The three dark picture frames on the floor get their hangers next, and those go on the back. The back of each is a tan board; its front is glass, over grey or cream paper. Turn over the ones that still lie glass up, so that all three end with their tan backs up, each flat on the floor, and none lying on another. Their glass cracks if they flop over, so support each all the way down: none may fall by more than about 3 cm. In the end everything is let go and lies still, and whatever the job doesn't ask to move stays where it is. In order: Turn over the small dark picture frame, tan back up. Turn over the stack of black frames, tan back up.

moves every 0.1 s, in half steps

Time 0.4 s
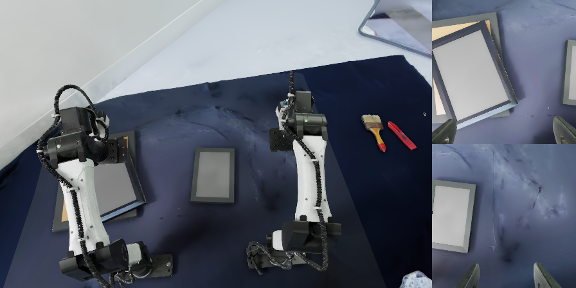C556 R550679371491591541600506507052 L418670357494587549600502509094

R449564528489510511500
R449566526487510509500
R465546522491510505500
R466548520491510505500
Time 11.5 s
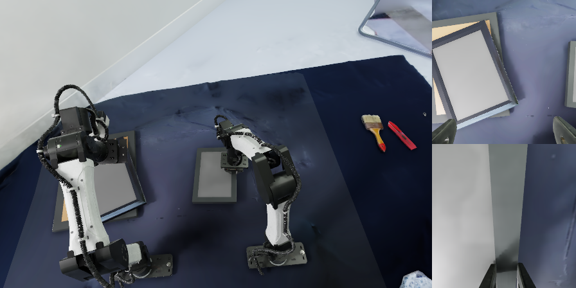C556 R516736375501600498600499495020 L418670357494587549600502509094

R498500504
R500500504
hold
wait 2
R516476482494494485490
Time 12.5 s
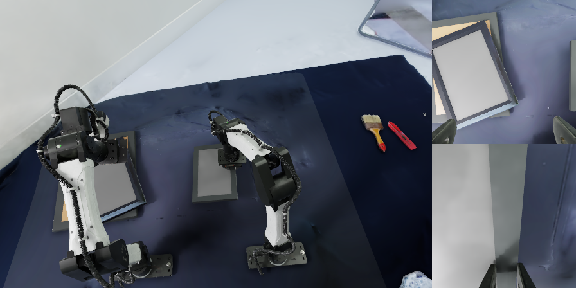C556 R515727375508600500600492502020 L418670357494587549600502509094

R554446482496458461490
R555450490500450462490
R555452496502446462490
R554454506504444460490
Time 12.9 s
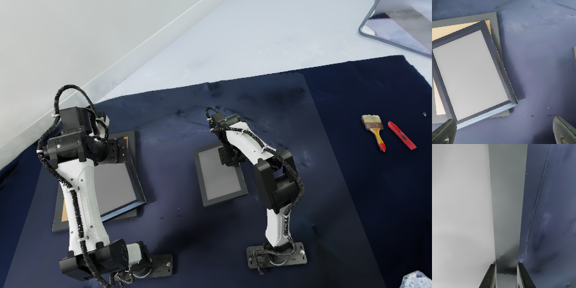C556 R519720376518598507596481521020 L418670357494587549600502509094

R553456516506444460490
R555456532509444459490
R557456545513446457490
R557454563517450456490
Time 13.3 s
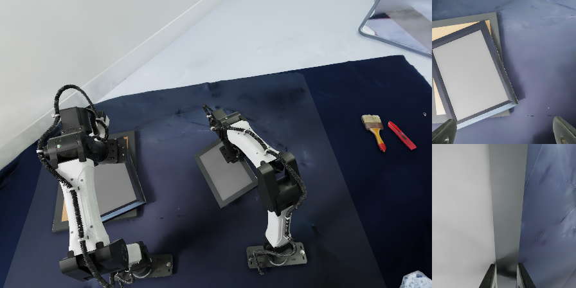C556 R523715380527595517585468543020 L418670357494587549600502509094

R556454579521456456490
R548460576520466464490
R547460586524470464490
R544462589524472464490
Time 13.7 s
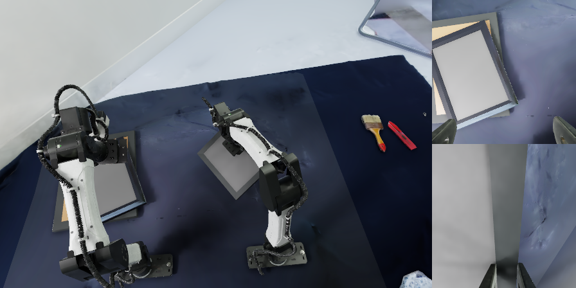C556 R526710389531590530574457552020 L418670357494587549600502509094

R541466585522474464490
R540460595526472463490
R539456603531470461490
R538450609535470460490
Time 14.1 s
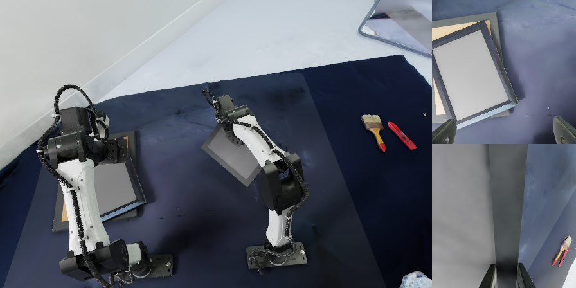C556 R529703401534582546559443557020 L418670357494587549600502509094

R536440613541470458490
R532432612545472459490
R532428610547472461490
R534430606549474461490
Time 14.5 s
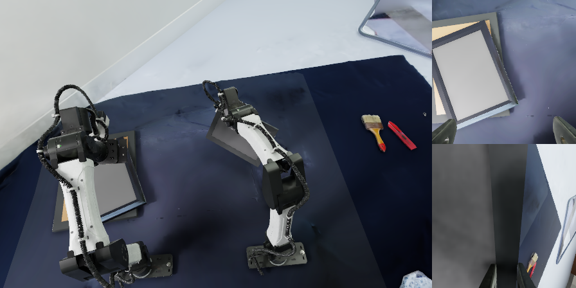C556 R531695416532568566542428555020 L418670357494587549600502509094

R537430601548476463490
R537424599552478466490
R533416600556480468490
R527420600559478472490
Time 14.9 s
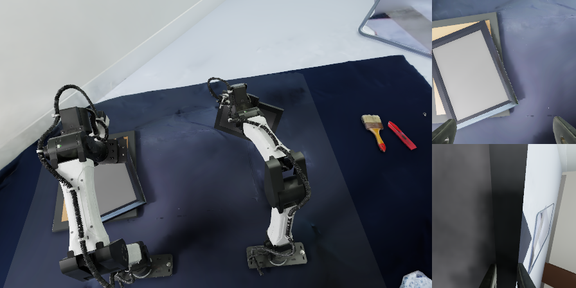C556 R535688429530551581525414545020 L418670357494587549600502509094

R523428601559478474490
R521442603559478476490
R518456605559480478490
R518478607559480478490
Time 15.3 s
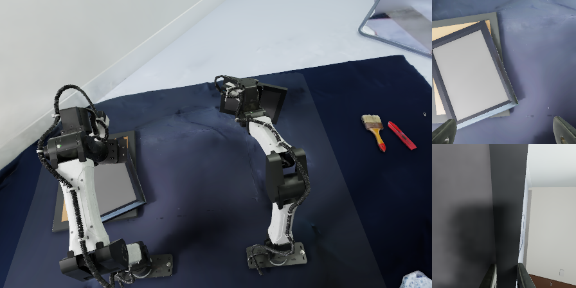C556 R538680442523528593513404525020 L418670357494587549600502509094

R518490605559480480490
R519494601563482481490
R521486599566482483490
R522484593568486485490
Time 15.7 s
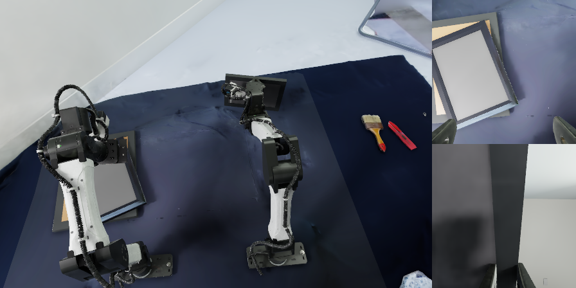C556 R541688457514511598504401510020 L418670357494587549600502509094

R522474587570488488490
R521456561565492491490
R521464549557496494490
R523480543551500496490
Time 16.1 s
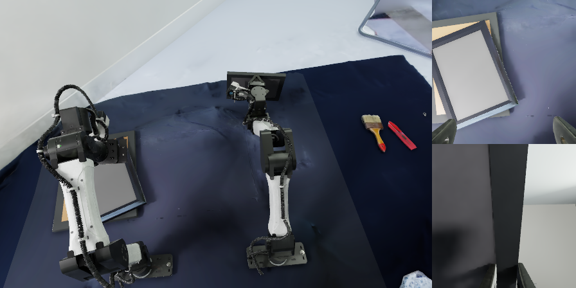C556 R543693468509496600501400496020 L418670357494587549600502509094

R521480532543502495490
R520508516531504495490
R520526502521506496490
R518512498522506498490
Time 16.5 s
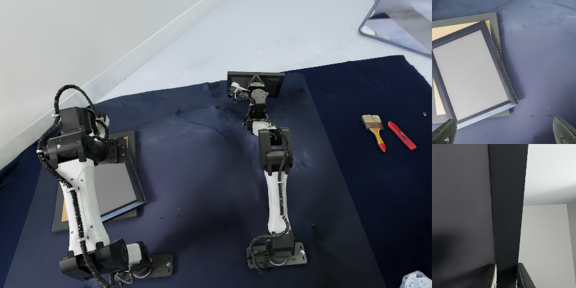C556 R543698473507489599501401489020 L418670357494587549600502509094

R519516496522506498490
R517518496522506498490
R517514494522506498490
R517518494518506498490
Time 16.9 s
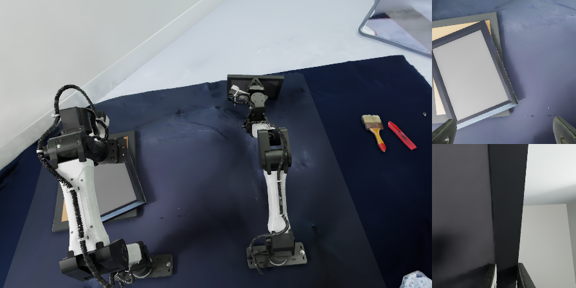C556 R543702473507489599501401489020 L418670357494587549600502509094

R519514494518506498490
R519512494518506498490
R517514494516506498490
R517516494516506498490
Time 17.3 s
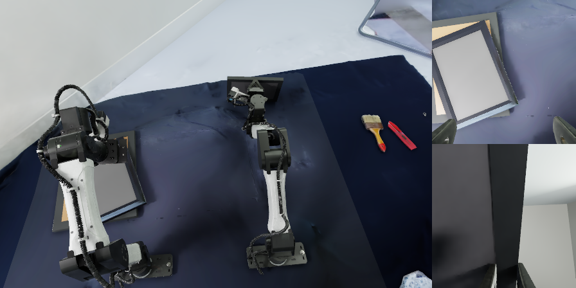C556 R543705473507489599501401489020 L418670357494587549600502509094

R517516494516506498490
R519516494516506498490
R517512494516506498490
R517512494514506498490
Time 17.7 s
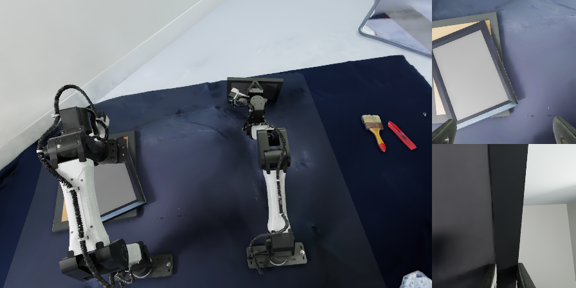C556 R543706473507488599501401488020 L418670357494587549600502509094

R519512494514506498490
R519512494514506498490
R517512494514506498490
R517510494514506498490
R517510494512506497490
